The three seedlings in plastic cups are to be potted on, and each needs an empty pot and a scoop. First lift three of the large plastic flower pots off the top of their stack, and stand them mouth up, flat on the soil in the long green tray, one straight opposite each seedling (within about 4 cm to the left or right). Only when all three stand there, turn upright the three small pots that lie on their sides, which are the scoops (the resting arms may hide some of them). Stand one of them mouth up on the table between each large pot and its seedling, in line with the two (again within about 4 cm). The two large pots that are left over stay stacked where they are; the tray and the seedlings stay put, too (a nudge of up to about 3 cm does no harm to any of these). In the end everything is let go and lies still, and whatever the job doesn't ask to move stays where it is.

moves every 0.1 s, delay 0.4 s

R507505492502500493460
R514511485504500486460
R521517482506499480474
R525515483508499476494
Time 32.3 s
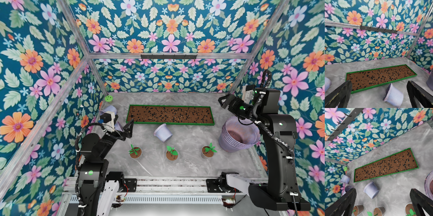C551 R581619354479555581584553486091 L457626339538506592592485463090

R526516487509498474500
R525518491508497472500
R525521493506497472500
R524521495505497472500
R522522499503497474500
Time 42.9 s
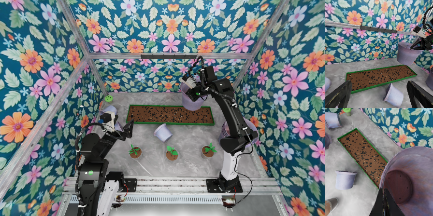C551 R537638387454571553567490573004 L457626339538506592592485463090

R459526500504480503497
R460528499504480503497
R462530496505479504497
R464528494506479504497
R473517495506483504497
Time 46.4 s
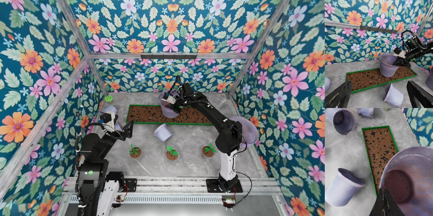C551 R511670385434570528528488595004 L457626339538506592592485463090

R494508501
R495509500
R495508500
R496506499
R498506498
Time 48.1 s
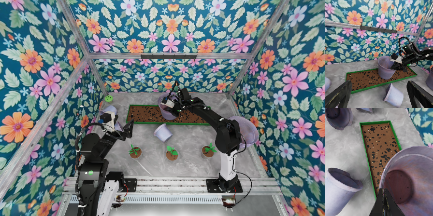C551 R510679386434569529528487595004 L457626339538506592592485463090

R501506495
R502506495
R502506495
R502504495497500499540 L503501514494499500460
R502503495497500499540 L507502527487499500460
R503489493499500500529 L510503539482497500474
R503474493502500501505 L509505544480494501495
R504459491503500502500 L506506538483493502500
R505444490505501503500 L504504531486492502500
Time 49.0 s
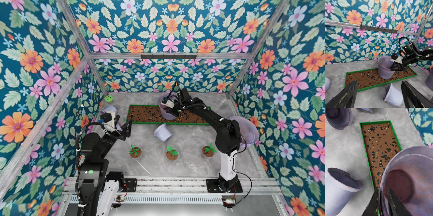C551 R510680385434569529528487595029 L458626340539508592592484463062

R505436491507501504500 L502502524489492502500
R509435486506504502500 L503502522490493502500
R513441481503507500500 L504500521491493502500
R516447477500510498500 L505500523492494503500
R512460481499508498500 L503500516494495502500
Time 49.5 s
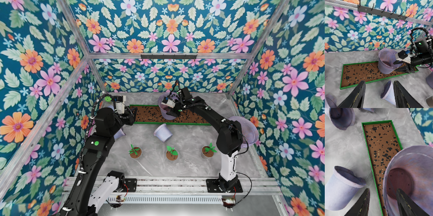C551 R511675383434569529528487595045 L464630358536531588593479470047

R519467478497510498500 L505503521492494503500
R525472475495513497500 L508504526491493503500
R533473471495516497500 L513504535490492504500
R536473469496517498500 L513509537488490504500
R538476472498518501500 L512512535488489504500
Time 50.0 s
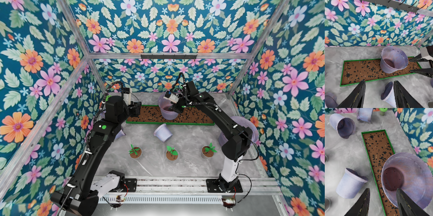C551 R515657378437568536535483592045 L467632368530543585595479477047

R539479476500520504500 L512512534489488504500
R538482478502520506500 L512514532490488504500
R536480479505519508500 L512516532490488504500
R535475481507517509500 L513520531490487504500
R533472482509516510500 L513523530490486505500
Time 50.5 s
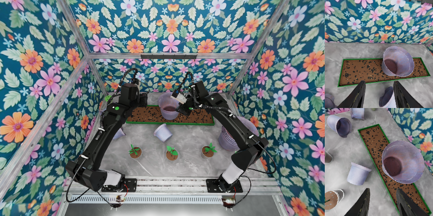C551 R526648368445571544550486585045 L475635383522555581597481487047

R531472481509515510500 L513527526491486504500
R531474480509515510500 L513531523491485504500
R532478480509515511500 L512535516492483503500
R534482480508516511500 L513537513494481502500
R533494484505517510500 L511542507495481501500
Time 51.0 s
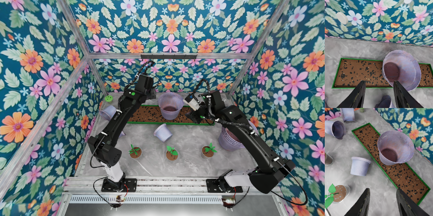C551 R540644356450566556566487574045 L483641398510564576599484500047

R531503489502519509500 L509542505498481500500
R523518500497518505500 L506542504499480499500
R517526509494516503500 L504543503500480499500
R510519512495512502500 L501534504501485500500
R508517512496510501500 L498531502499489501500
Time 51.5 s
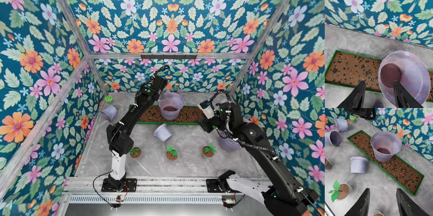C551 R552641345454557568579490561045 L491655405497570571597486518047

R506514510496508501500 L495525502499492502500
R506515509496507500500 L495523502499493502500
R506513508497507500500 L495524501498494503500
R505511506498506500500 L496520500497496503500
R505507504498505500500 L497515500498497503500
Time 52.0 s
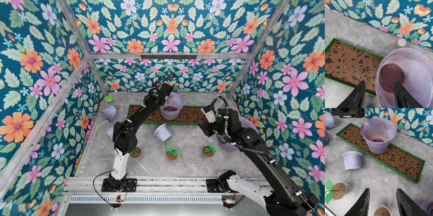C551 R557651345463563569587496550045 L493667405488572569593484533047

R504505504499504501500 L497512500498497504500
R504504504499504501500 L496512500498498504500
R504506503498504500500 L496512500498498504500
R504505502499504500500 L496511500498498504500
R504506502499504500500 L496511499498498504500
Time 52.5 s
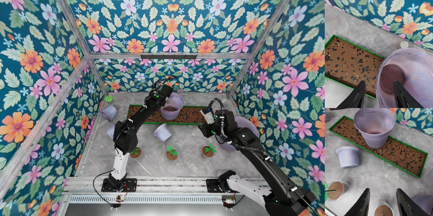C551 R558657346467568566589498546045 L493670405486572568592484536047

R504504502499503500500 L496510499498498504500
R503500503 L496511499498498504500
R502497504 L496511500498498504500
R502497503 L496511500498498504500
R502496503 L496511499498498504500
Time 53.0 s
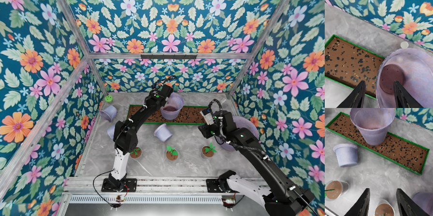C551 R559661345469570564590499544045 L493671405486572568592484536047

R502497503 L496510499498498504500
R502497503 L496510499498498504500
R502497503 L496511499498498504500
R502497503 L496510500498498504500
R502497503 L496510500498498504500
R501497503 L496510499498498504500
R501497503 L496511499498498504500
R500497503 L496510500498498504500
R500497502 L496510500498498504500
R500497502 L497511502497500504500
R500497502 L498512505496502504500
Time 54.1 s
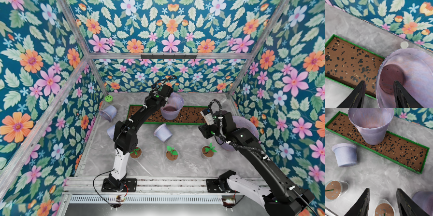C551 R560661345470570564590500543045 L493671405486572568592484536047

R500497502 L500518506496503504500
R500497502 L502521506496504504500
R500497502 L501519505496503504500
R500497502 L500521505496502504500
R500497502 L499523504496501504500
R500497501 L498522504496501503500
R500498501 L498521503497501503500
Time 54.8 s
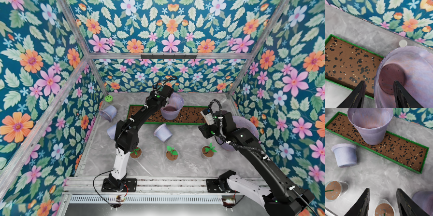C551 R560661346470570565591500542045 L494673406487573567593485534047

R499498501 L497520502497500503500
R499498501 L497521502497500503500
R499498501 L498520501498499503500
R499498501 L498519501497499503500
R499498500 L497517500497499504500
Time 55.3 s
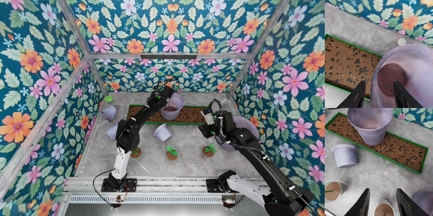C551 R560661346470570565591499542045 L495676407488573567594486532047

R499498500 L497514500498499503500
R499497500 L497512500498499503500
R499498500 L497512500498499503500
R499498500 L497511499498499503500
R499497500 L497511499497499503500
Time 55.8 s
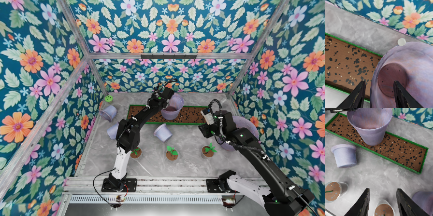C551 R560661346470570565591499542045 L496679408488573567594486532047

R499498500 L496512499497499503500
R499498500 L496512499497499503500
R499498500 L497511499497499503500
R499498500 L497512499497499503500
R499498500 L497512499497499503500
R499498500 L497512499497499503500
R499498500 L496511499497499503460
R500498500 L496512499497499503460
R500498500 L497510499498499503474
R500498500 L497509499498499503500
L497508499498499503500
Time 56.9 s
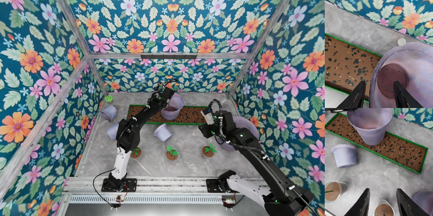C551 R560661346470570565591499542045 L496679408488573567594486532037

L496508499498499502500
L496508499498499502500
L496498499498499502499
L496488499498499502499
L496474499498499502499
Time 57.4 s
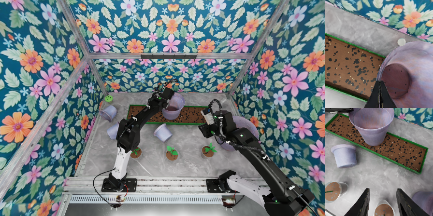C551 R560661346470570565591499542045 L496680408487573567594487532002

L497461499
L496469499
L495484496
L493502495496498503499
L494507496496498503499
L496503499
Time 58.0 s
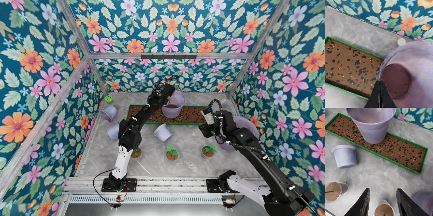C551 R560661346470570565591499542045 L496671409488573567594487532002

L497499500
L497496501
L498495502
L498495502
L498495502
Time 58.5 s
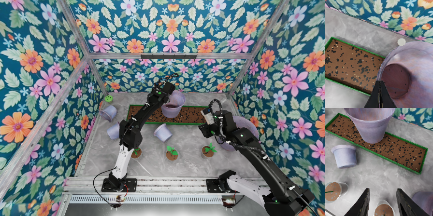C551 R560661346470570565591499542046 L496670407486575564594490532002

L498495502
L498495502
L498495502
L498496502
L498498501
L497500501
L497501501
L498500501
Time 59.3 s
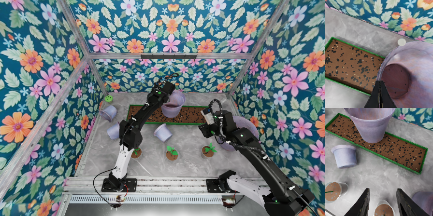C551 R560661346470570565591499542046 L496669407486575565594489533002

L498500501
L498500501
L497500501
L497500501
L497500501
L498500501
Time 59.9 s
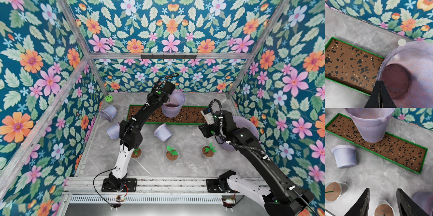C551 R560661346470570565591499542046 L496669408486575565594489533001

L491487497503498500499
L484475494505497498499
L473462489506494497499
L464446485509492495499
L457442482509490496499
L453450480507489498499
L453466479504489500499
L453480478501489501499
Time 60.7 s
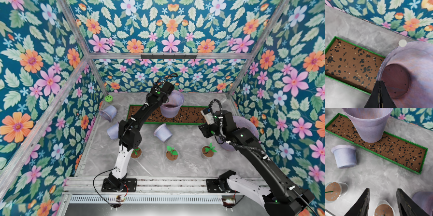C551 R560661346470570565591499542046 L492668407484575564593489535001

L453486478501488501499
L453482479503488499499
L452478479506487498499
L452476479508486498499
L453481481507485499499
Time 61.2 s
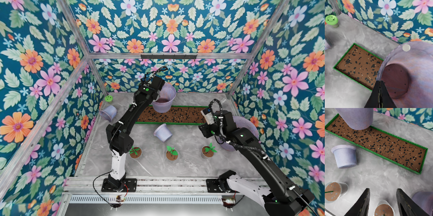C551 R560661346470569565591499542046 L476655402477571566587485547001

L454488484506485499499
L455497488504484499499
L454504488502483500499
L460511494502484500499
L467516497502485501499
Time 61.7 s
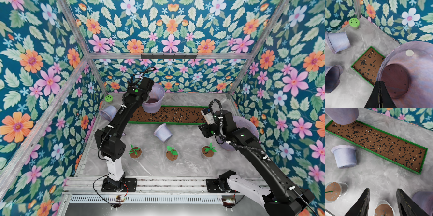C551 R560661346470569565591499542046 L458652395466570563578484561001

L479511498503489500499
L489512499502493500499
L495515500501495500499
L496520500499496500499
L496519500498497500499
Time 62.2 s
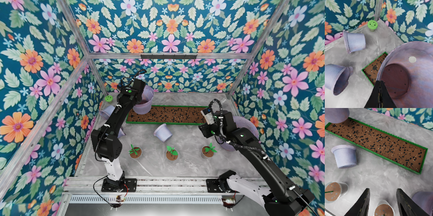C551 R560661346470569565591499542046 L443658393454571554565485575001

L497518500498498501499
L498516499498499501499
L498515499497499501499
L499514499
L500515499497500500499
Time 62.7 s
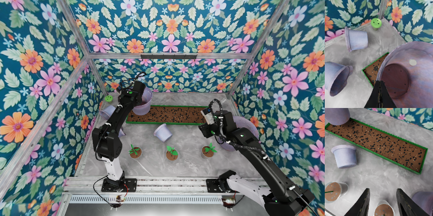C551 R560661346470569565591499542046 L442663393452572551561485578001

L500514498
L500512498
L500510498
L500508499
L500507499
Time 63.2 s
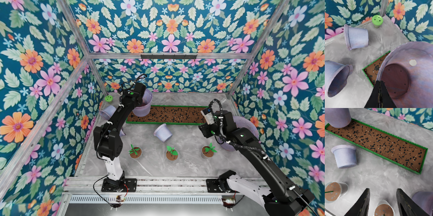C551 R560661346470569565591499542046 L441667393452572549560487579001

L500508498
L500508498
L500508498
L500508498
L500507497
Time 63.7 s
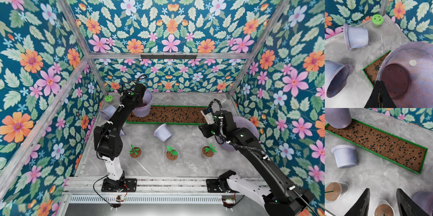C551 R560661346470570565591499542046 L442668393452572549560487579001

L500508497
L500506498
L500504498
L500504499
L500504499
L500504499
L500504498
L500504498
L500503498
L500502499
L501502499
L500502499
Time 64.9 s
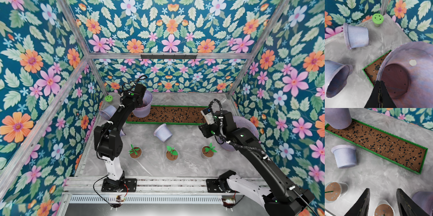C551 R560661346470570565591499542046 L441669393452573549560487579001

L500502499
L501502499
L501502499
L500502499
L500502499
L501502499
L500502499
L502510499
L504517499
L504516499
L504515499
L503512501
L503513500
L503510500
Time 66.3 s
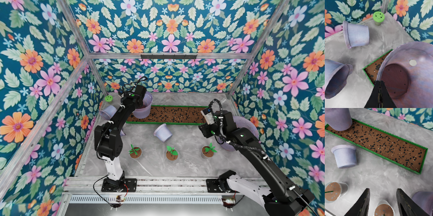C551 R560661346470570565591499542046 L441672393451573547560489579001

L503507501
L502506501
L501507500
L500508499
L501507497
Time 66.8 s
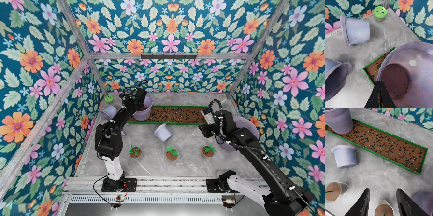C551 R560661346470570565591499542046 L441678393451574547560489579001

L501505496
L501504494497502501499
L501504494497502501499
L501504494497502501499
L501504494497502501499
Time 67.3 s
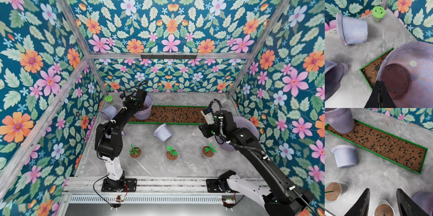C551 R560661346470570565591499542046 L441679394451572549559486579001

L501504494497502501499
L501504494497502501499
L501504494497502501499
L500504494496501501499
L500503495496501500499
L500504495496501501499
L500503495496501501499
R512496499502503499500 L501502494496501501540
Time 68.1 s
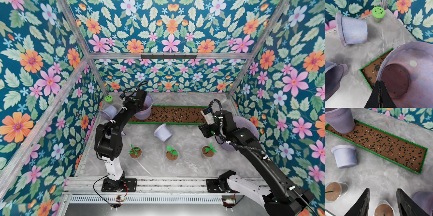C551 R560661346470570565591499542046 L441680394452572550559485579001

R524492497504506499500 L500500494496501500540
R535491496505510497500 L500488493498501500540
R539494494504510496500 L500475492501501499540
R537503495501510494500 L501460491504501498540
R536509497499510493500 L501444490507501498524
R529513498497508493500 L501440491508501497508
R532513499498509492500 L499445486505507498500
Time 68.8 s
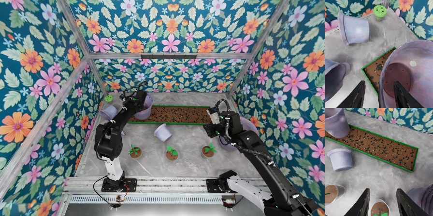C551 R567656345475565572594498535046 L441680392451573548559488580057

R536512500498510492500 L497456482502513498500
R541511502499513492500 L497460480503518500500
R542509504500514492500 L496461481506520500500
R538515506498513493500 L495462479508519501500
R536519509497513494500 L496463478509519502500
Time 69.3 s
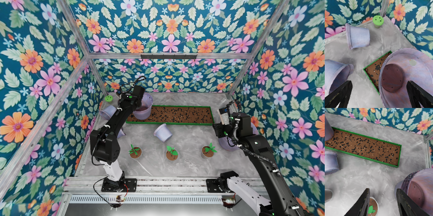C551 R580655345489564576598492521046 L441666390454571553561483577090

R524525509495508496500 L496464475510518502500
R513530508494505498500 L496465473510517503500
R505525506495502499500 L496466472510517503500
R503516505 L496468471510517504500
R502507505 L496475470509518506500
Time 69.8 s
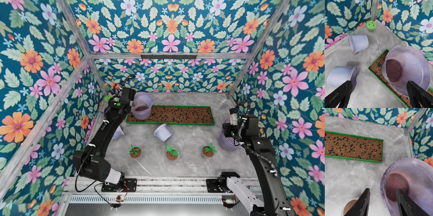C551 R595658346508565576599486502046 L439654379465568565576480561090

R502506505 L497480468508520508500
R502507504 L498494472502522509500
R502507504 L499505477497523510500
R502507504 L502518488492521509500
R502507504 L505526494488519507500
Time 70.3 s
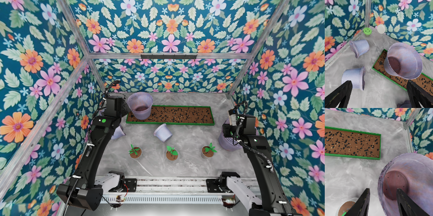C551 R597663347510568572599485500046 L435645365475560576587479545090

R502507503 L506523497489516505500
R502507503 L504518498491514504500
R502507503 L503515499493512503500
R502507503 L502512500494510502500
R502507503 L502510501495509501500
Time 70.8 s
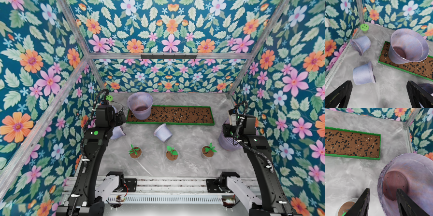C551 R597663347510568573599485500046 L433651357485564575596491527090

R502507503 L502506501497507500500
R502507503 L501505500498507501500
R501507503 L500504499499507501500
R501507503 L499504499499507501500
R501505502 L499503499499507501500
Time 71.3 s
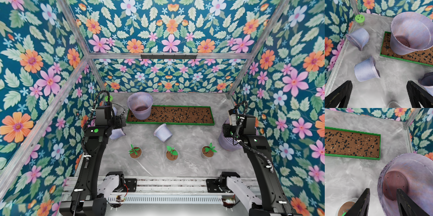C551 R597663347510568573599485500046 L432658357489571569598498518090

R501503502 L501499500500506500500
R501503502 L502497501501505500500
R500503501 L503496502501503499500
R500503501 L503496502502503499500
R501503501 L503496502
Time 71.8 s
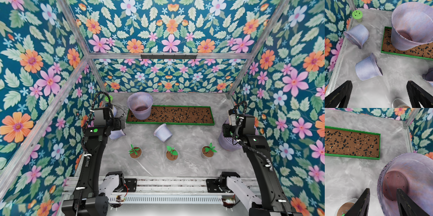C551 R597664347511568572599485500046 L431661356491574567599501512090

R501503501 L503496502
R500503501 L502494502
R500503501 L502494502
R500503501 L502494502
R501503501 L502494502
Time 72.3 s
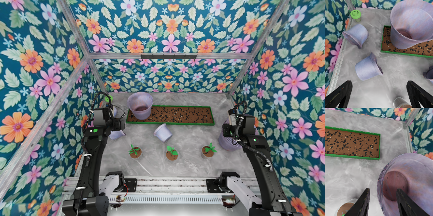C551 R597664347511568572599485500046 L431662356492574566600502510090

R501503501 L502494502
R500503501 L502493502
R500503501 L501493502
R500503501 L501493502
R501503501 L501494502
R500506502500499501500 L501493502
R500510504500498501500 L500494502
R501513505 L500494502
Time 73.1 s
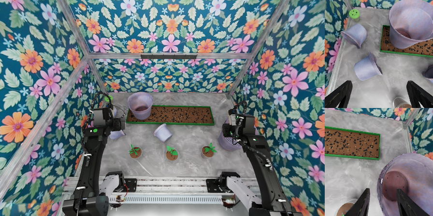C551 R597664348511568572599485499046 L432662356494574566600501509090

R500512505 L500493502
R500510505 L501494502
R500509505 L501493502
R500506504 L501494502
R500506503 L501494502
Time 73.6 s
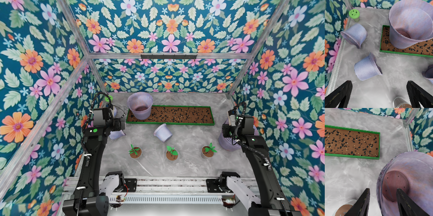C551 R598667348511569572599485499046 L432662356494574566600501509090

R501507503501499500500 L501494502
R501507502 L501494502
R500504502 L500494502
L500494502
L500494502
